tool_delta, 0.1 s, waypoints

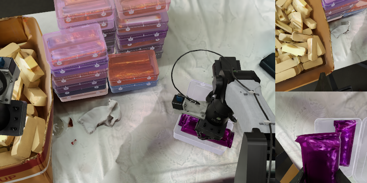R 182 837 406, -17 99 3, 38 4 92, 42. L -259 631 335, 5 89 45, 100 0 -10, 0. Camera 929, 0 84 54, 100 0 0

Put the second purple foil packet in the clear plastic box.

R501504497498503498494 L500500501499500501500
